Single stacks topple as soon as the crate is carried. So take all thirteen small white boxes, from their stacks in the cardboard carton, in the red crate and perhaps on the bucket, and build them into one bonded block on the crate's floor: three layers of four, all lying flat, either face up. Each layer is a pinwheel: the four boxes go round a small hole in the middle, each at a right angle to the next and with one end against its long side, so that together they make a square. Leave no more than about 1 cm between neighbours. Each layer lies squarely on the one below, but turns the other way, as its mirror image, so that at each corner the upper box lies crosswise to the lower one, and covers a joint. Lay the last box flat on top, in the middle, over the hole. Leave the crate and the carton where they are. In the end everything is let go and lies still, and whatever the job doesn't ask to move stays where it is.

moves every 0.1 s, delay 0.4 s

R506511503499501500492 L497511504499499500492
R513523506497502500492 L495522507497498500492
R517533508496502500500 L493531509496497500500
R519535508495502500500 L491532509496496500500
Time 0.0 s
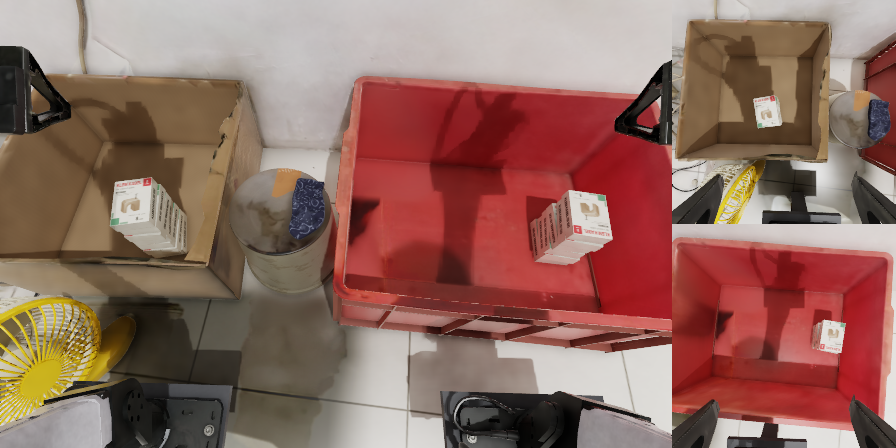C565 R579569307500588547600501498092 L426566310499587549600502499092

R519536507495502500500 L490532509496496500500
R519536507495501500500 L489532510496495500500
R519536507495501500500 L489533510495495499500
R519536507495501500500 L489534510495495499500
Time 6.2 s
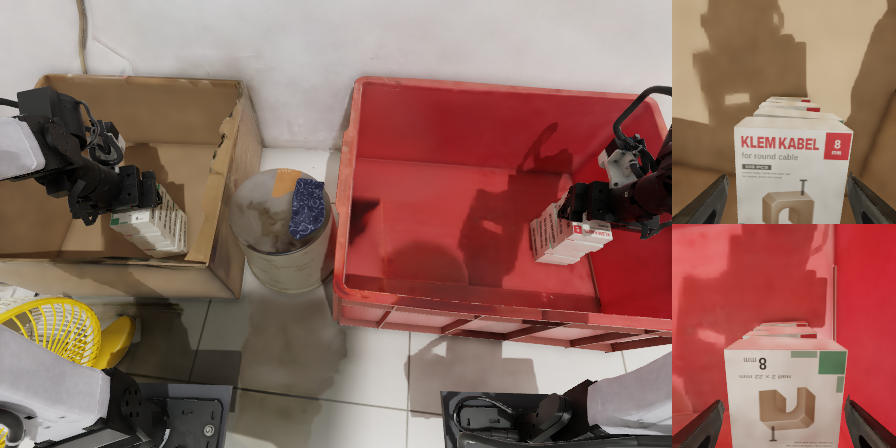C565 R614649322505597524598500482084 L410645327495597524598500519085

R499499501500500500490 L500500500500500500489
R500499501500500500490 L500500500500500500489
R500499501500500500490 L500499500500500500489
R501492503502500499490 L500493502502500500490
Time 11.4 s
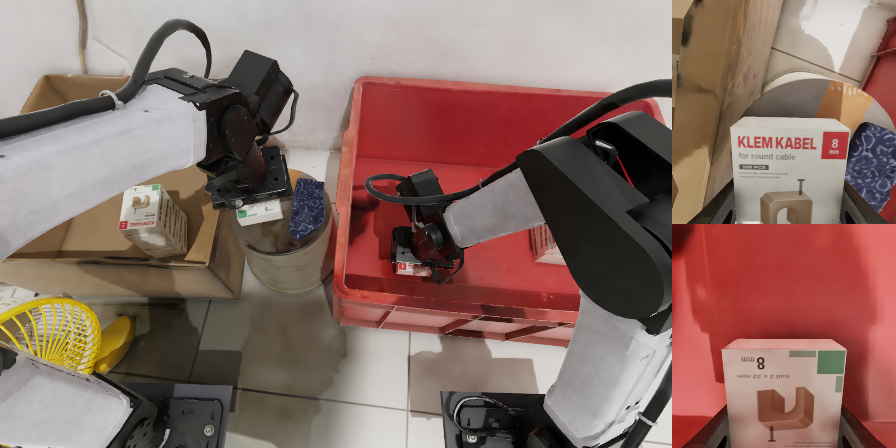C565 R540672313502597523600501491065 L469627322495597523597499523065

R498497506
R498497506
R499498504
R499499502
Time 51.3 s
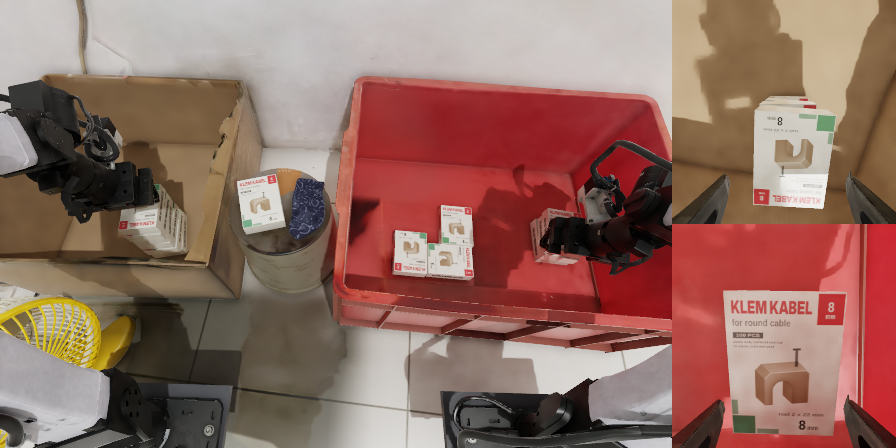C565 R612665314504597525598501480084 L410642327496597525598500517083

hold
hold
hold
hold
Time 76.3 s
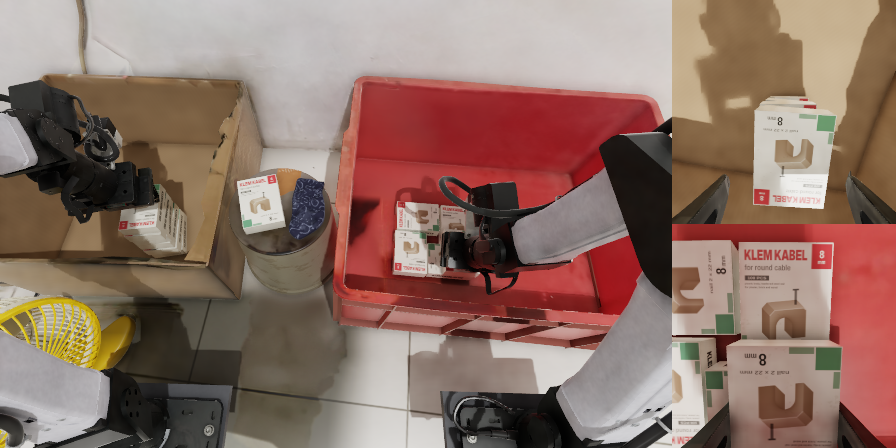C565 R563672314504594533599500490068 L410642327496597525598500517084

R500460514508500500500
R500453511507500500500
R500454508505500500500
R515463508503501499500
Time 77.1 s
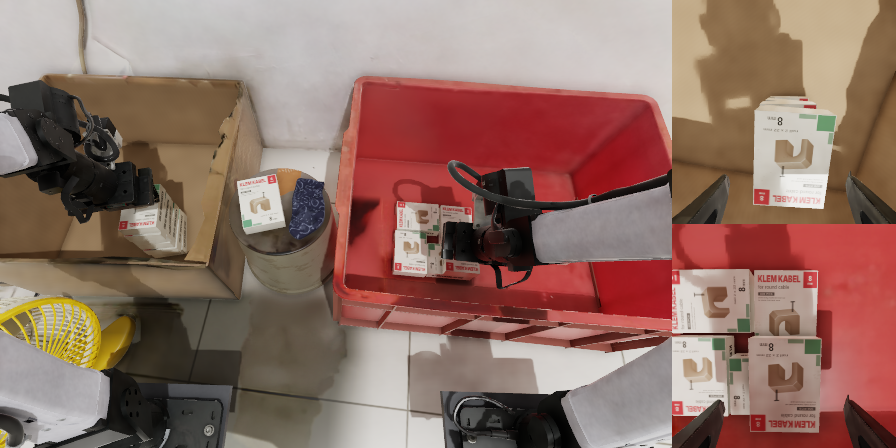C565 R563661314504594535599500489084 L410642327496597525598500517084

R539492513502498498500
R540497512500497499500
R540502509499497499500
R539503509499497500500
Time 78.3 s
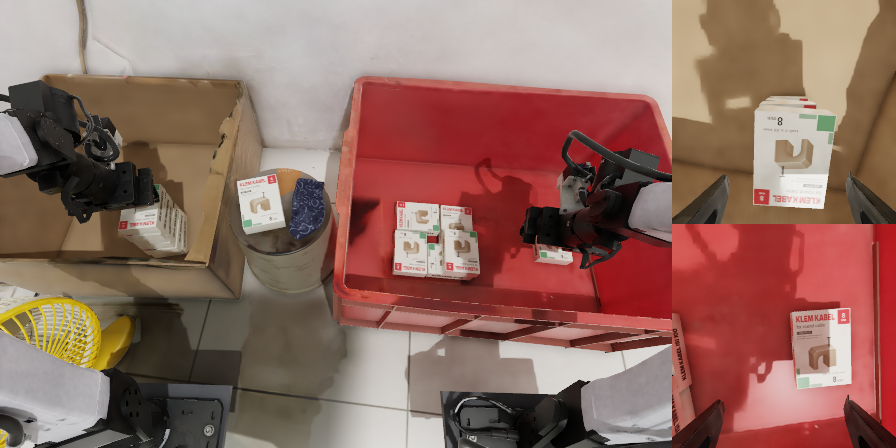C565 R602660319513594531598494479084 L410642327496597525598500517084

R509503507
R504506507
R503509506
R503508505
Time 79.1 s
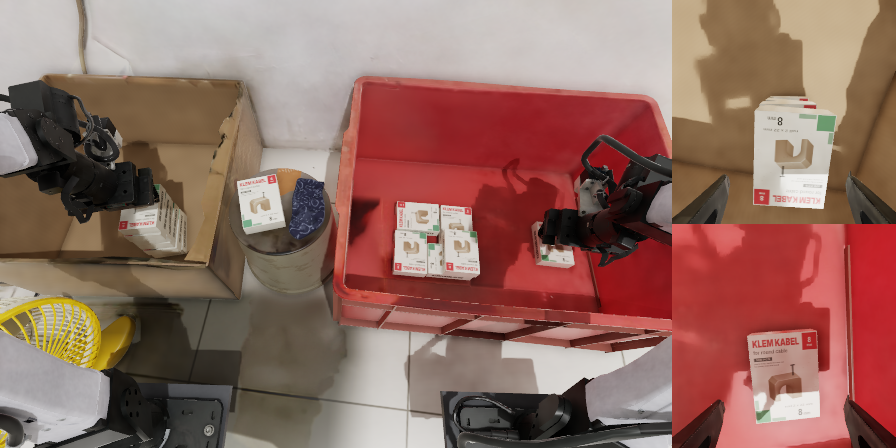C565 R613666320514595530598492480084 L410642327496597525598500517084

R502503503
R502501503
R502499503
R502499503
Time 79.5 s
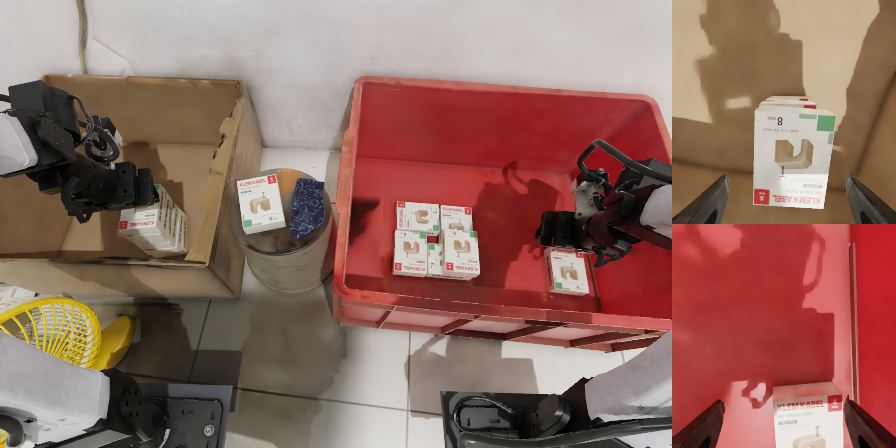C565 R613669321514594530598492480084 L410642327496597525598500517084

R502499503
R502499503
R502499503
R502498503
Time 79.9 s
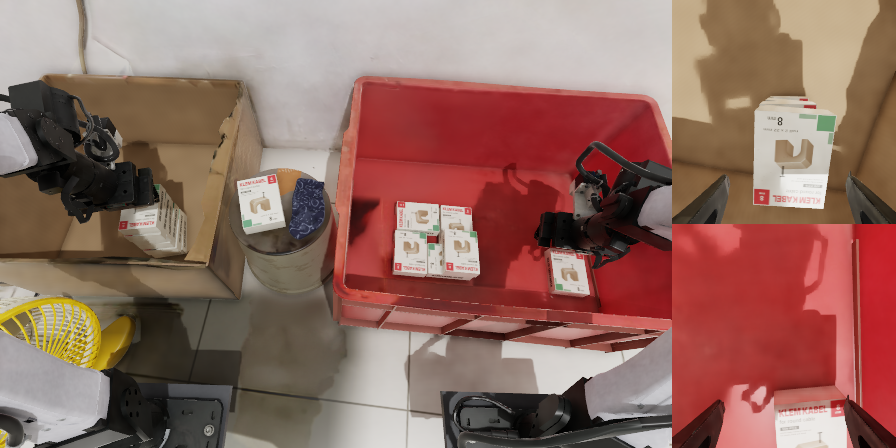C565 R613669321514594530598492480084 L410642327496597525598500517084

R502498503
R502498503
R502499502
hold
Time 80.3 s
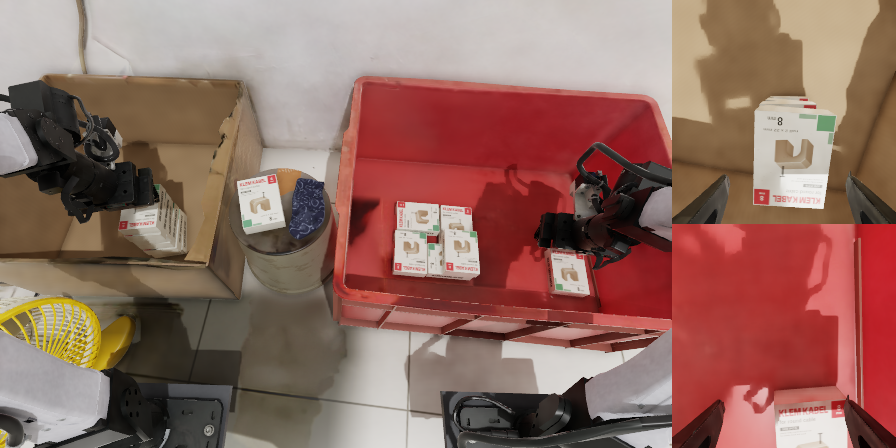C565 R613670321513594530598493481084 L410642327496597525598500517084

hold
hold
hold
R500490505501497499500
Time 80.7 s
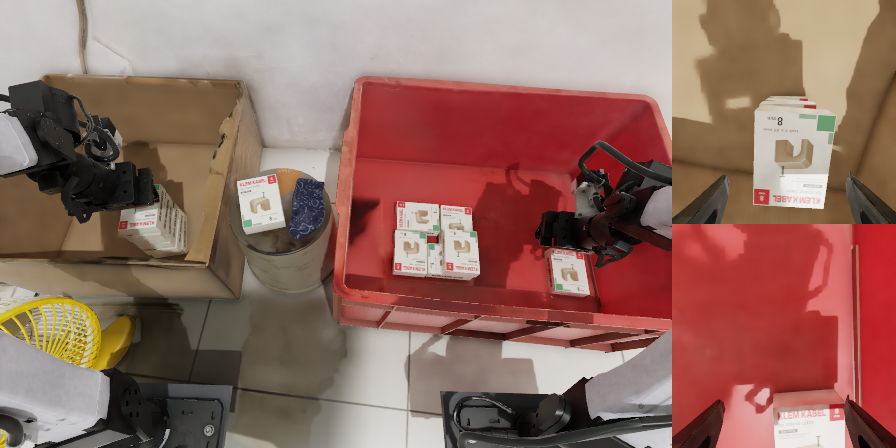C565 R614669321512594531598493481084 L410642327496597525598500517084

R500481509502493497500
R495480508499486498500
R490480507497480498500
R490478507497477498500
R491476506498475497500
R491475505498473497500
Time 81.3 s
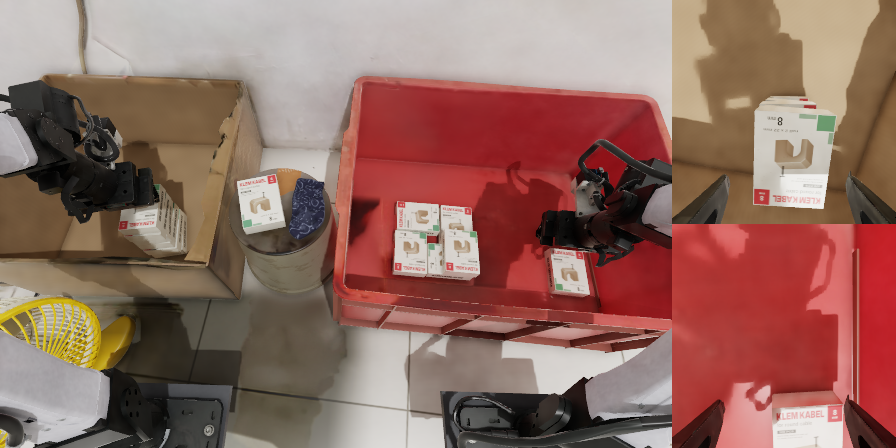C565 R613669322511595530599493484084 L410642327496597525598500517084

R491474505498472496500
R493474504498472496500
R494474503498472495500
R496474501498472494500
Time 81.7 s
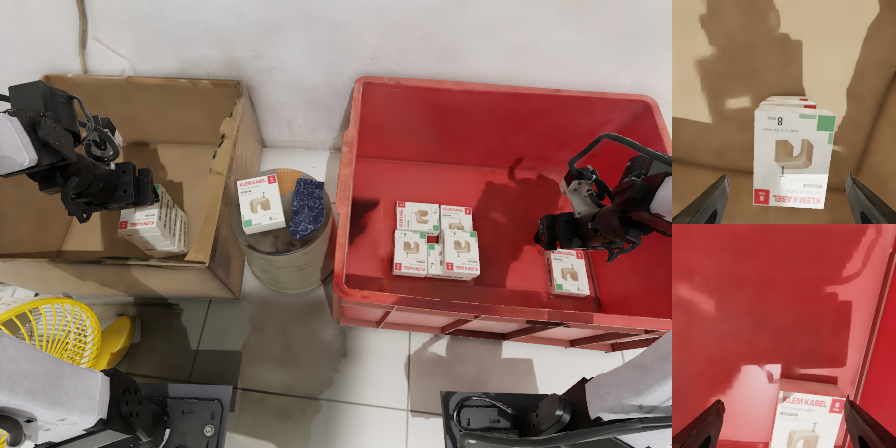C565 R611667320504597523600495504084 L410642327496597525598500517084

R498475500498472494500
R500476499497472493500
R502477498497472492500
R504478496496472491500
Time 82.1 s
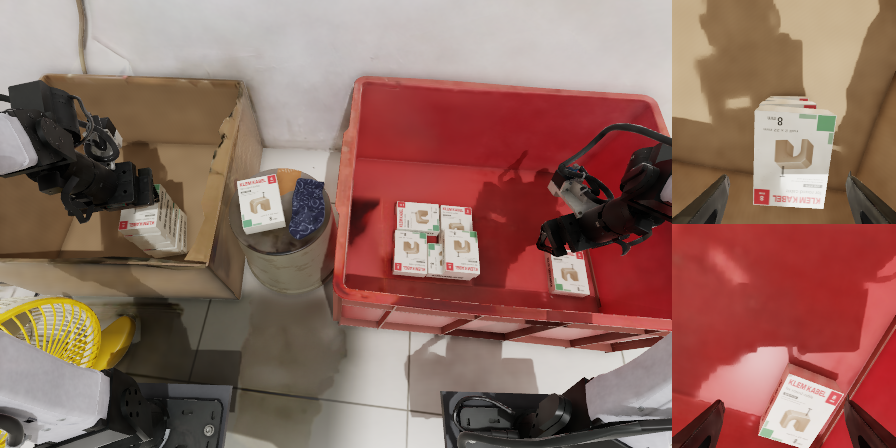C565 R609663318499599516595496530084 L410642327496597525598500517084

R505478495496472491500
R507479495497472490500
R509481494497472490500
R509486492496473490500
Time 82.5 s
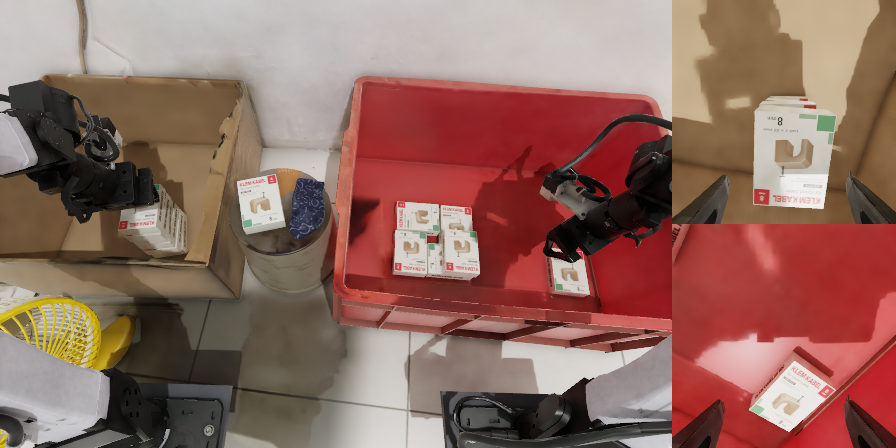C565 R609660315497599510585497553084 L410642327496597525598500517084

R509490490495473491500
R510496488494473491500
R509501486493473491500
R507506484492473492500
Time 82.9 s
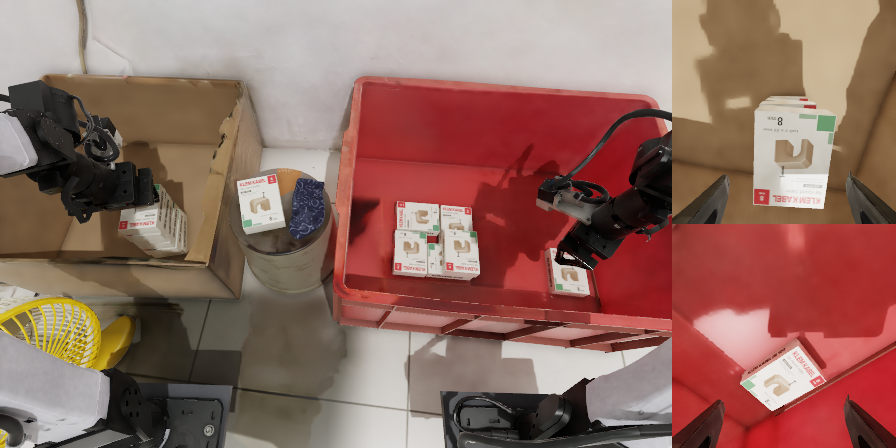C565 R610658313501600504568496573084 L410642327496597525598500517084

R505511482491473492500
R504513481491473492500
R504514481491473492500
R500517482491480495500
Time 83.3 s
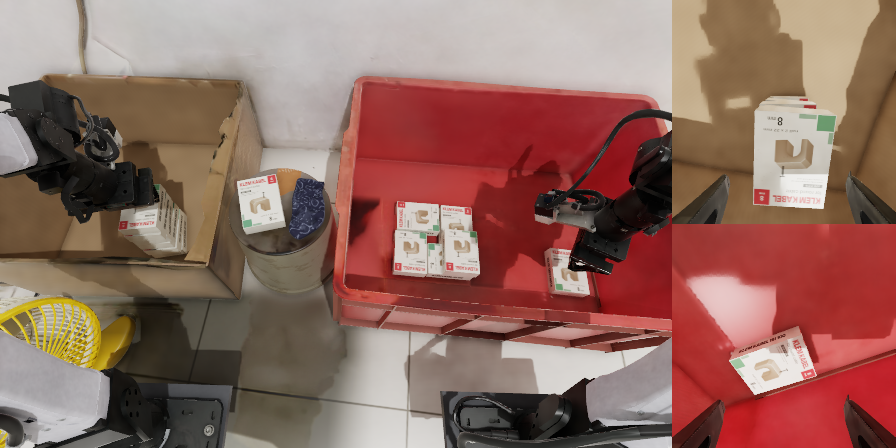C565 R613658311508600501547495588084 L410642327496597525598500517084

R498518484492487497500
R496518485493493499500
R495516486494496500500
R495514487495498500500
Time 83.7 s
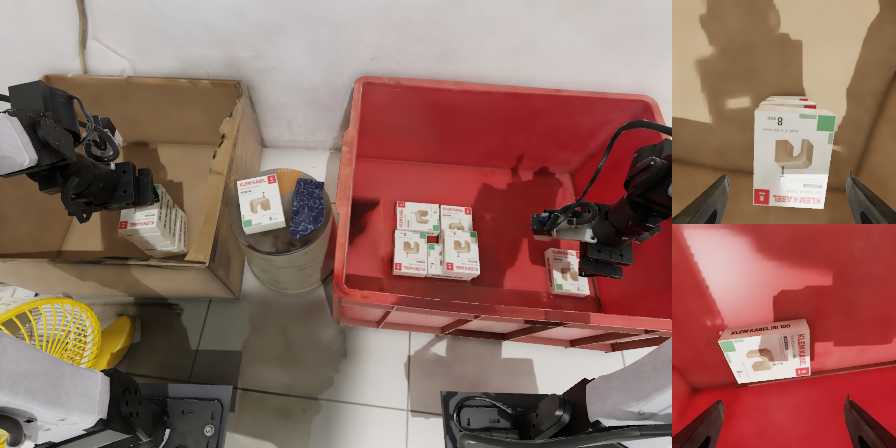C565 R616661310515599502523495597084 L410642327496597525598500517084

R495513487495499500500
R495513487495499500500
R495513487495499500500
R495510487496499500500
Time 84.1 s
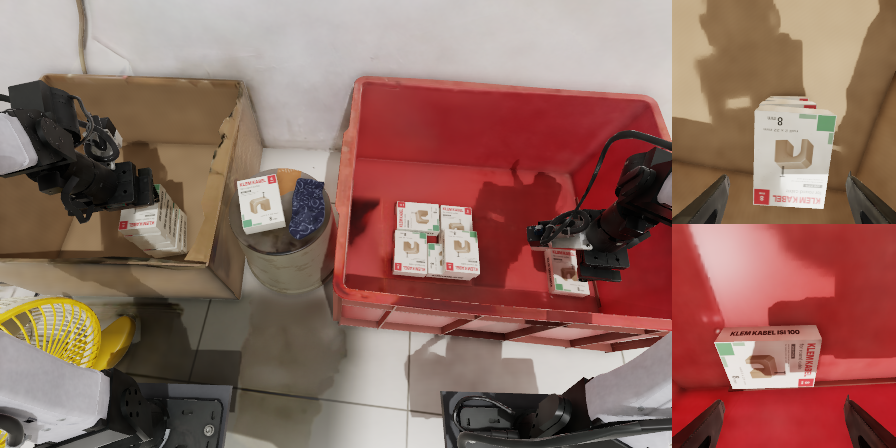C565 R617665309517599501516497599084 L410642327496597525598500517084

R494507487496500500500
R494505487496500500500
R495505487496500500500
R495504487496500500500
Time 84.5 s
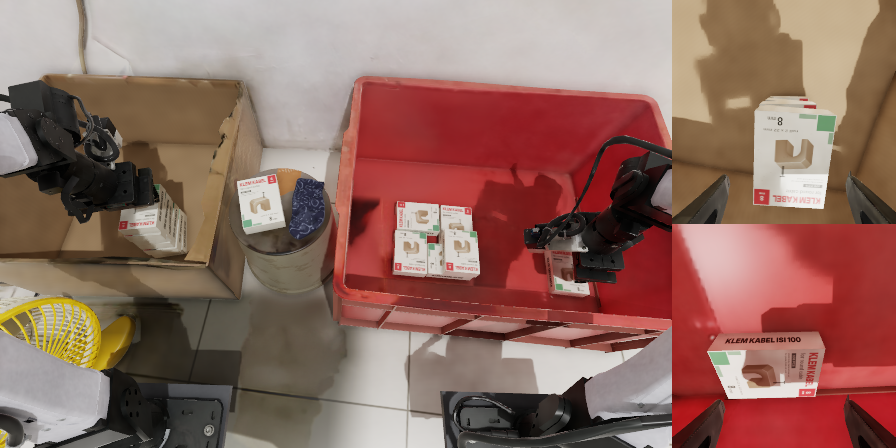C565 R617668310517599501515497599084 L410642327496597525598500517084

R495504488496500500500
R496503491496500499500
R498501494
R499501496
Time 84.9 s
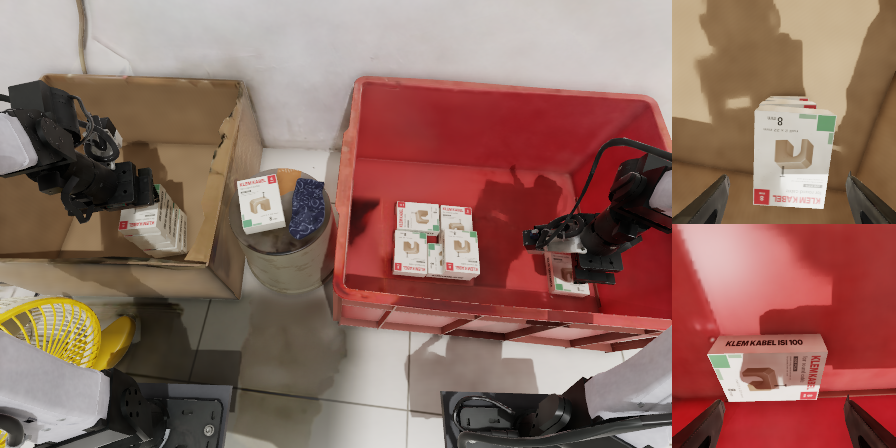C565 R617668309517599500515497599084 L410642327496597525598500517084

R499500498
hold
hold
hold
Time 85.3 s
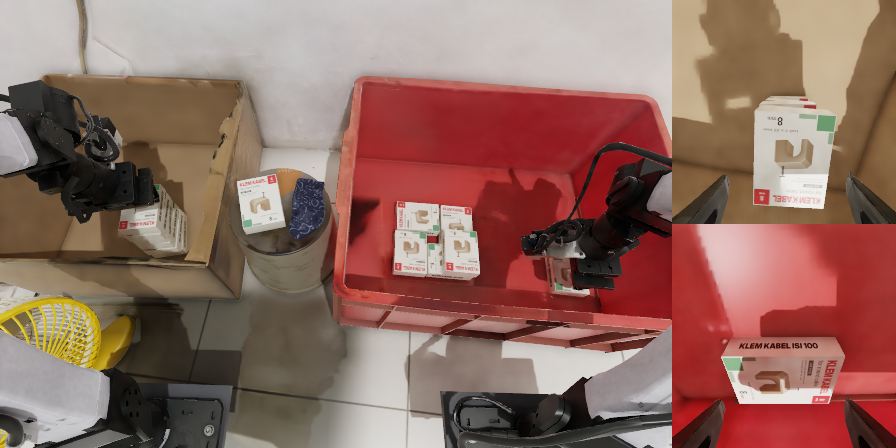C565 R616669307517598498515500599084 L410642327496597525598500517084

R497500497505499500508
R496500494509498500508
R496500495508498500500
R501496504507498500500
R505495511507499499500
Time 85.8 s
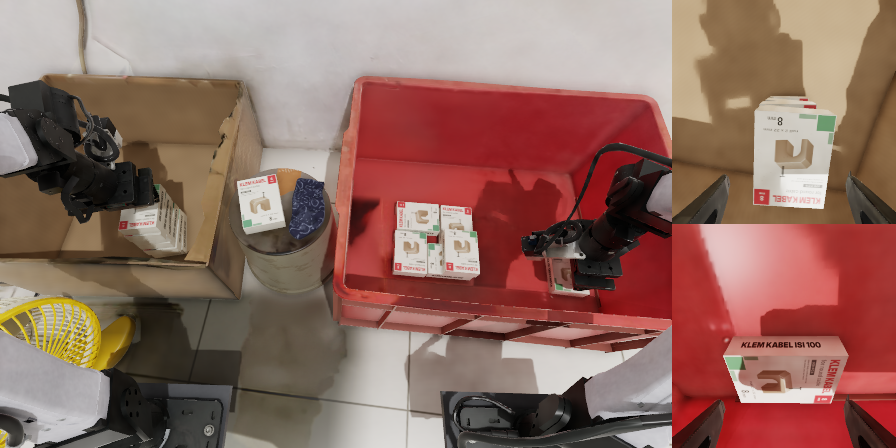C565 R616670306518598497515500599086 L410642327496597525598500517084

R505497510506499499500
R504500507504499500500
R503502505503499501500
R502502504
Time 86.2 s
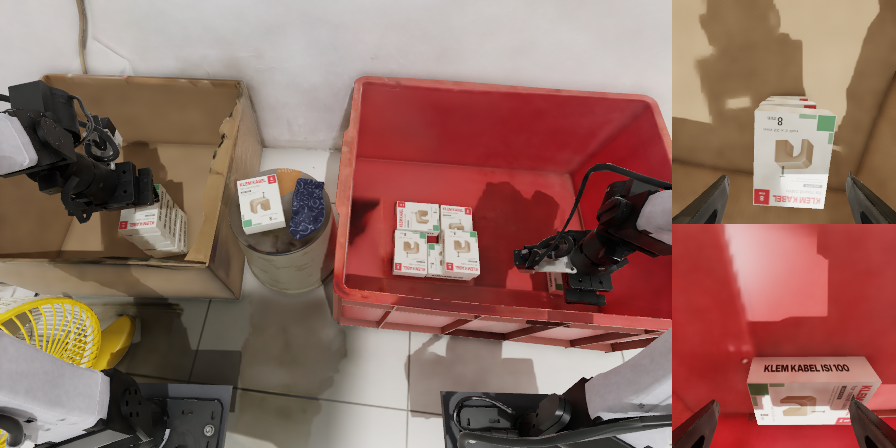C565 R614673302518598500514497599091 L410642327496597525598500517084

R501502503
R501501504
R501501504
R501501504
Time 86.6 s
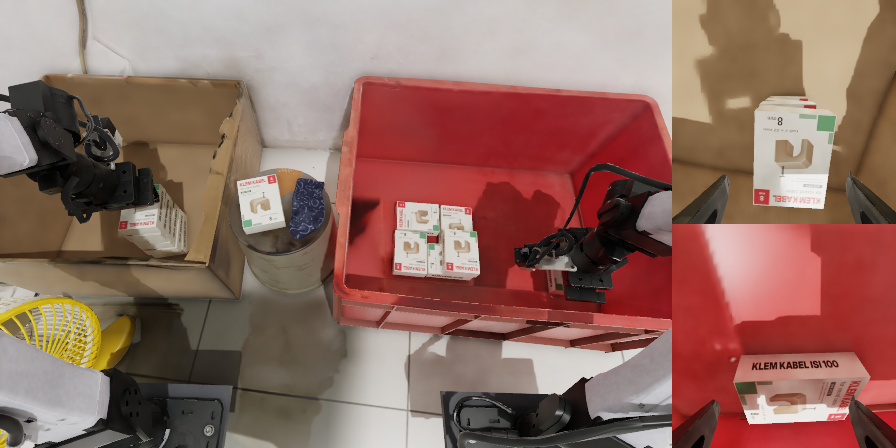C565 R615673304519598503514495599091 L410642327496597525598500517084

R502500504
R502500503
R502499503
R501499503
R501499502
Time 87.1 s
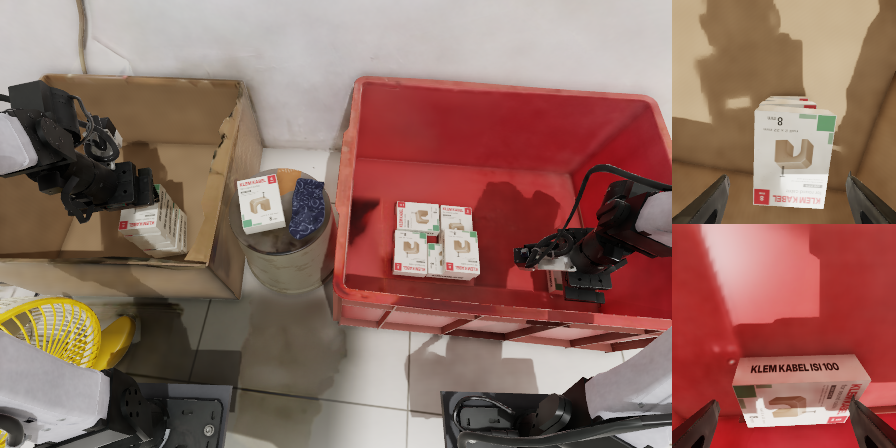C565 R614674304519598503514494599091 L410642327496597525598500517084

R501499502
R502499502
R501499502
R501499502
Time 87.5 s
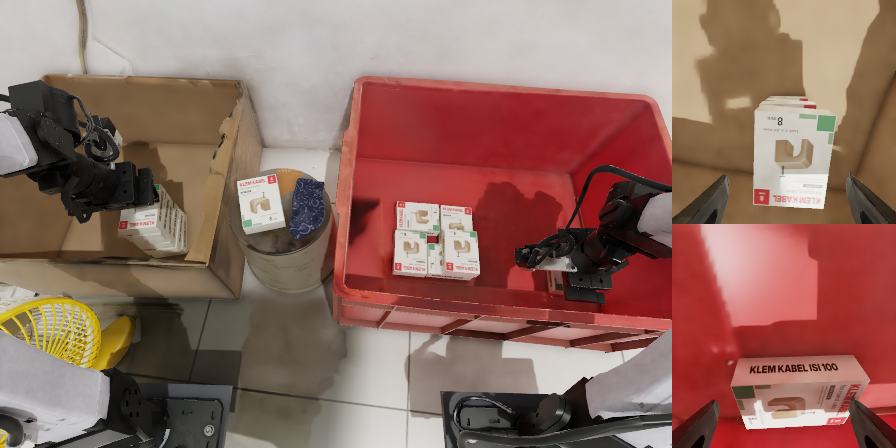C565 R614674304518598504513494599091 L410642327496597525598500517084

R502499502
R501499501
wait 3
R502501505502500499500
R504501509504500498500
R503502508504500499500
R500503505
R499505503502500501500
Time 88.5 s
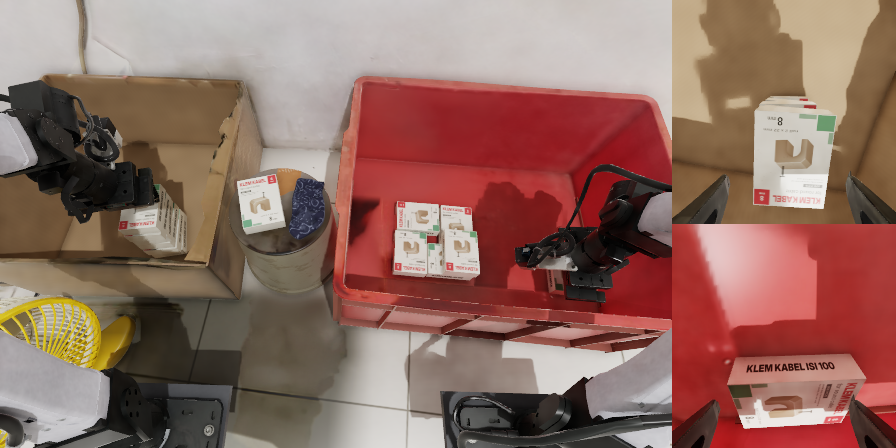C565 R615674304518598505513493599091 L410642327496597525598500517084

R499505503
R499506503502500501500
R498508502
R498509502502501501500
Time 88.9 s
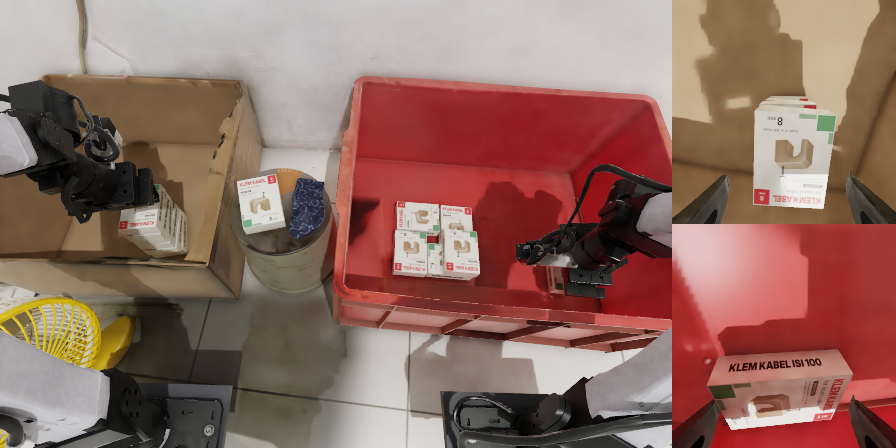C565 R616674307520598509513489599091 L410642327496597525598500517084

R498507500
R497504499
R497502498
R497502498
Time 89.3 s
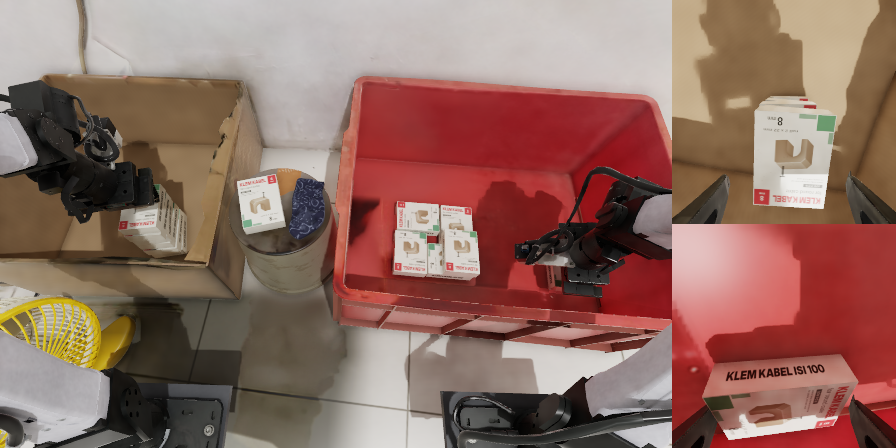C565 R617676309520597511513486598091 L410642327496597525598500517084

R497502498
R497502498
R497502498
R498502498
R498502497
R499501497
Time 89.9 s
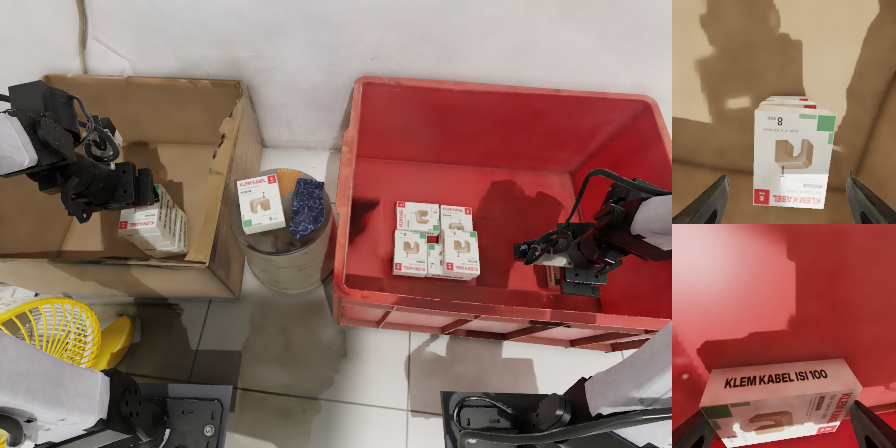C565 R617677309520597512513485598091 L410642327496597525598500517084

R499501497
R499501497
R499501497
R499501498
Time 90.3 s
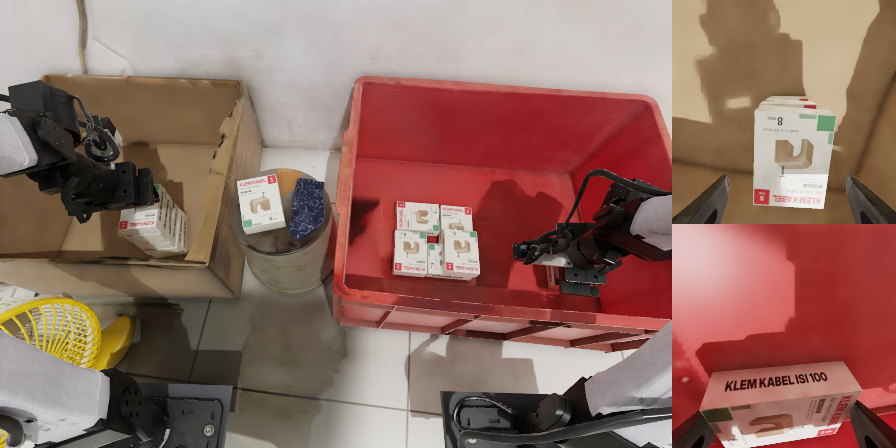C565 R616677309520597512513485598091 L410642327496597525598500517084

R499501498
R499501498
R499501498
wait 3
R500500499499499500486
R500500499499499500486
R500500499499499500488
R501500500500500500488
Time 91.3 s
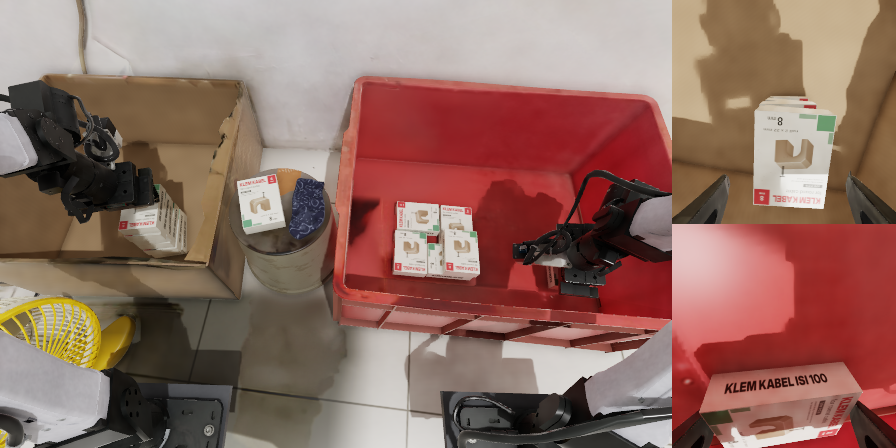C565 R616677309519597512513485598091 L410642327496597525598500517084

R501500500500500500488
R504493504502499498490
R507486509504500497490
R503482504501500498490
R500479499499500500490
R492479497496500500490
R486481499495500499490
R484483500495500497490
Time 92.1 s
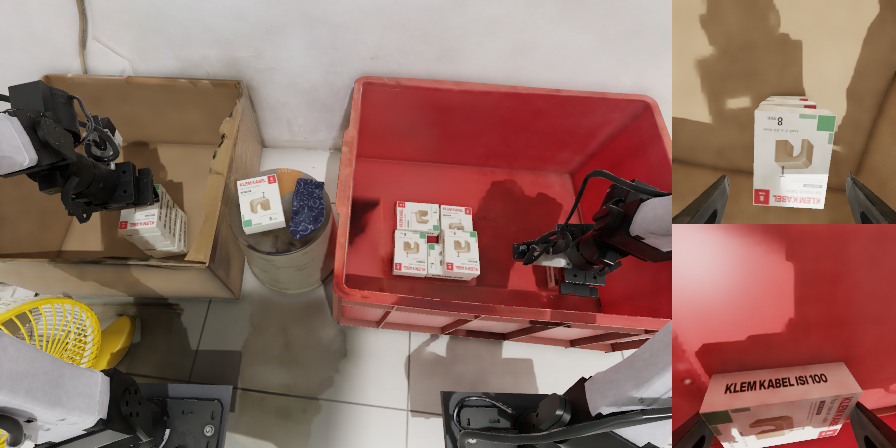C565 R616677309519597512513485598090 L410642327496597525598500517084

R484484504496500497490
R487485505498501497490
R495491508501501497490
R500496511504501497490
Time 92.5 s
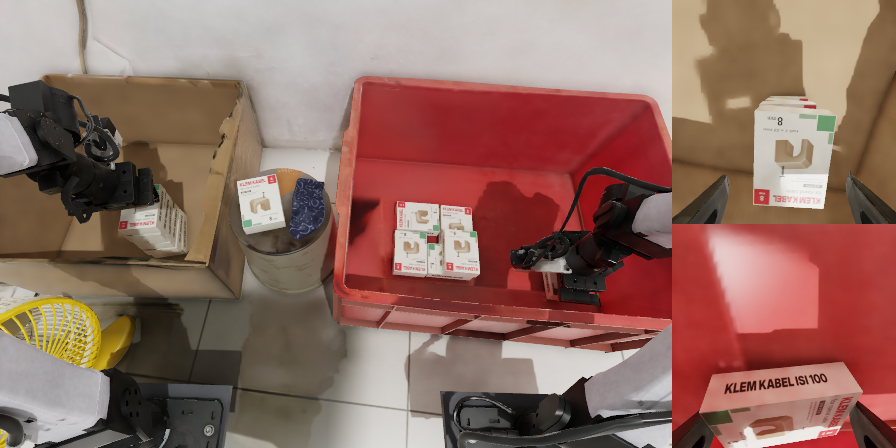C565 R611675303515599501514497599090 L410642327496597525598500517084

R502499511504501497490
R501501509503501498490
R500504507
R499506506
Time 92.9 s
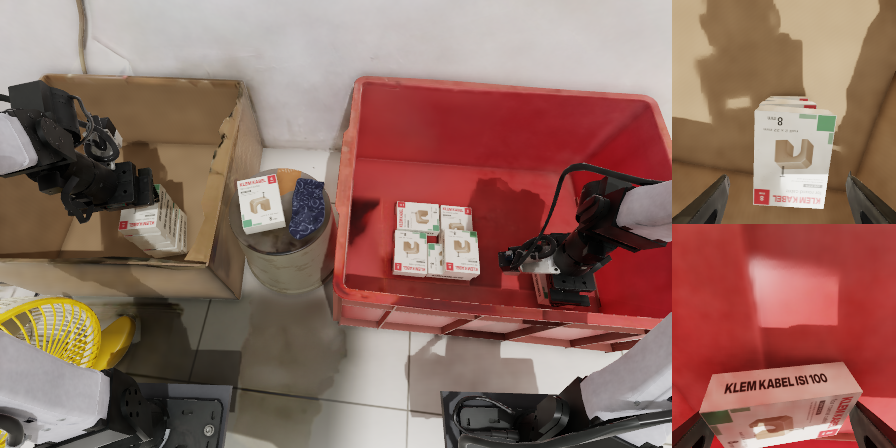C565 R607675301515599494513504599090 L410642327496597525598500517084

R499509506
R500509506
R500508505
R500508505
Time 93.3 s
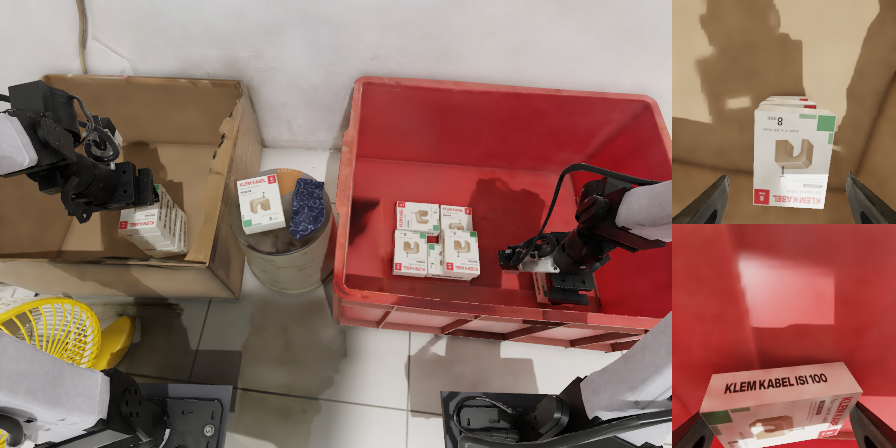C565 R607675302516599495514502599090 L410642327496597525598500517084

R500508505
R500508505
R500508505
R500508505
R500508505
R500508505
R500508505
R500508505
R500508505
R500508505
R500508505
R500508505502500499514
R500508505
R500508505
R499501504
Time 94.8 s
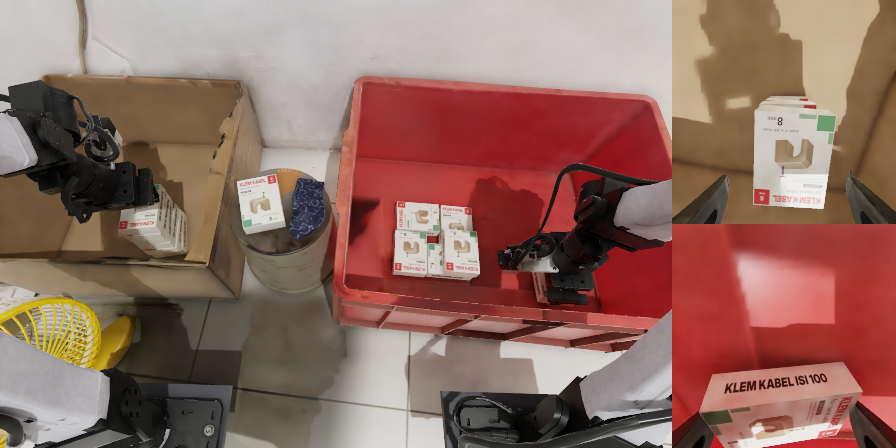C565 R607675302517599495514502599090 L410642327496597525598500517084

R500498506
R503490511504500498500
R507483516506499496500
R508471516507499496500
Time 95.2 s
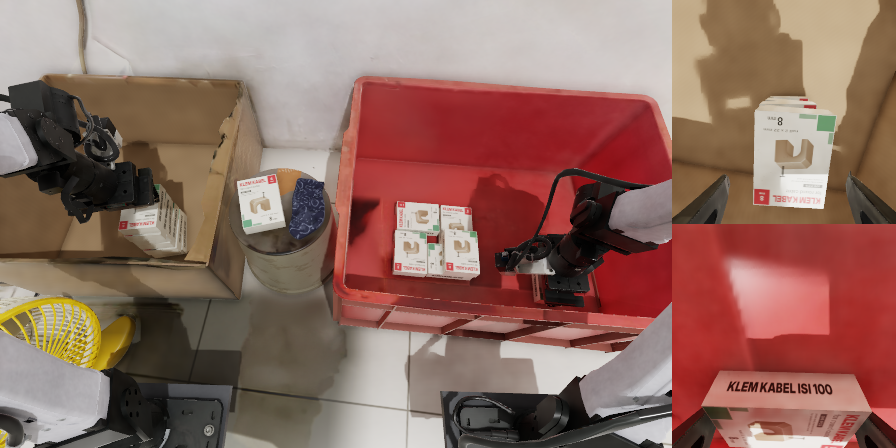C565 R607678302517598496514502599091 L410642327496597525598500517084

R508459516507500496500
R507451514507499496500
R505451512506499497500
R504464510505507499500
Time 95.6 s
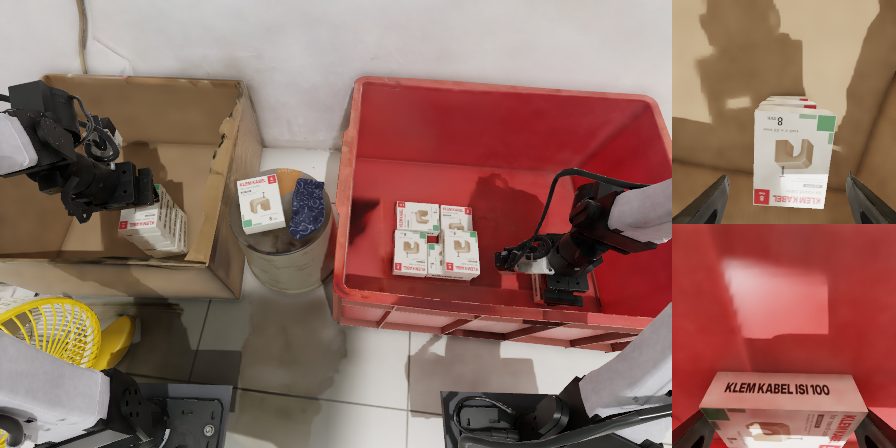C565 R607677302517598497514501599091 L410642327496597525598500517084

R504476511505515501500
R505484512507521502500
R505486512508525504500
R503487510508526505500
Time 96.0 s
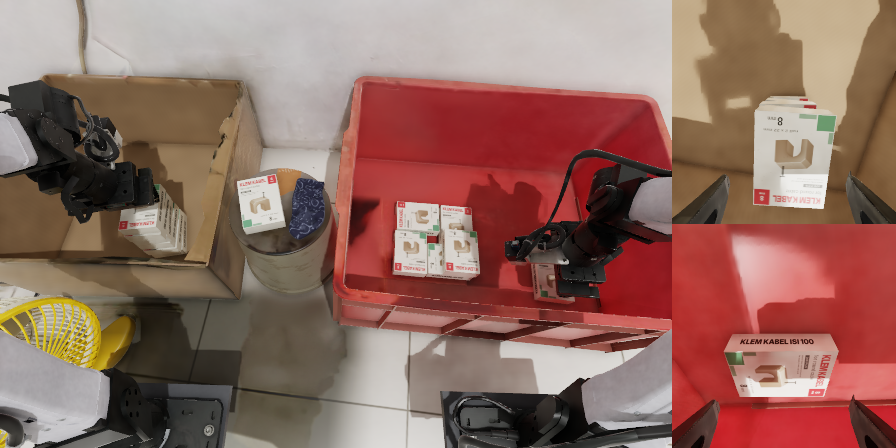C565 R607666303518598499515498599091 L410642327496597525598500517084

R504488510508527505500
R504489510508528505500
R504489510508528505500
R504489509508528506500
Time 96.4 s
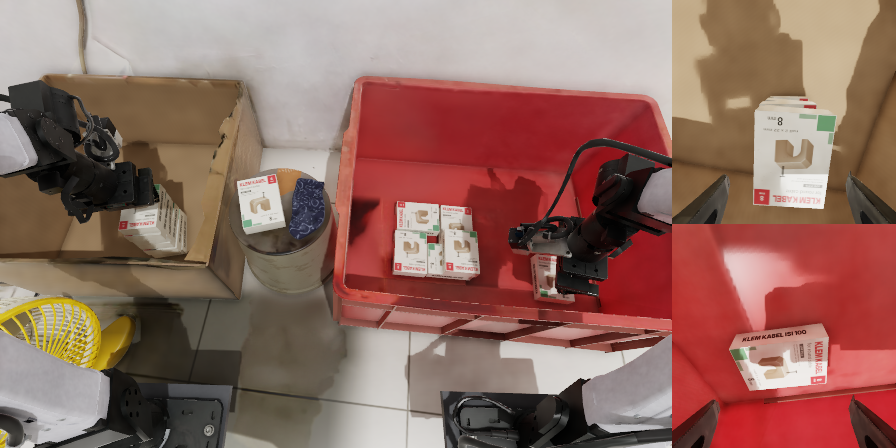C565 R607663304515599497532498595091 L410642327496597525598500517084

R504489509508528506500
R504489509509528505500
R503489510509528505500
R503488509510528505500
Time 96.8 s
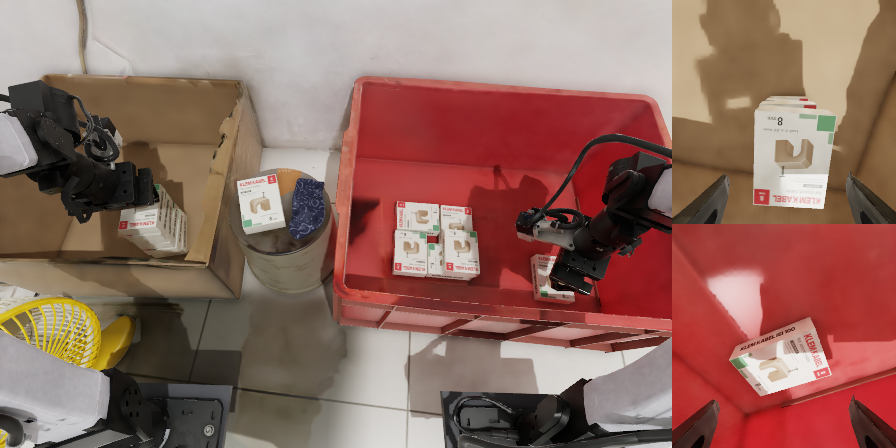C565 R607662304510599498556496583091 L410642327496597525598500517084

R503487509510528504500
R503487508510528504500
R503486507510528504500
R502487505510528504500
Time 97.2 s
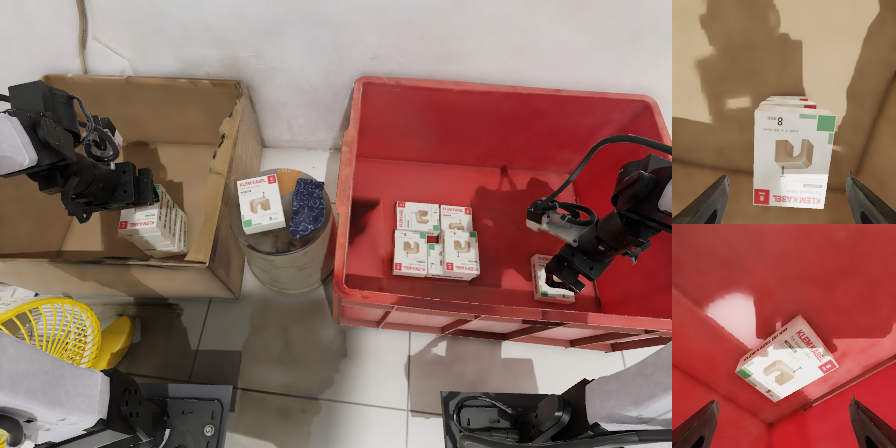C565 R607662304505600500576497565091 L410642327496597525598500517084

R502487505510528503500
R501489504510528503500
R501491502509528503500
R500494500508528504500
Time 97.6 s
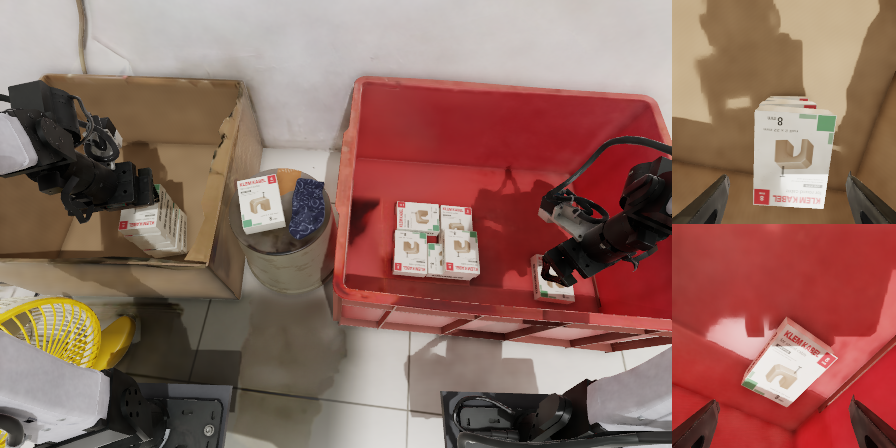C565 R607662304502600505590496543091 L410642327496597525598500517084

R500496499507529504500
R503496498506527503500
R507495496505526503500
R507498499505519501500
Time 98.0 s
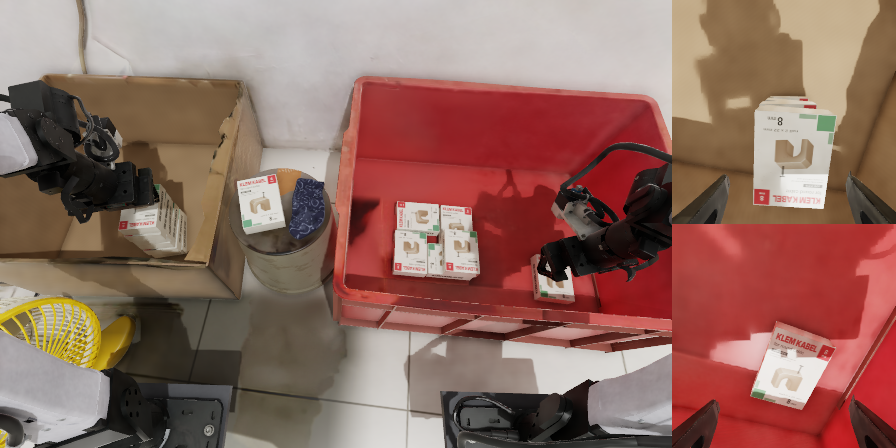C565 R607662304502599510598496521091 L410642327496597525598500517084

R506501502504512500500
R503503502503506500500
R502505500502503501500
R500509498
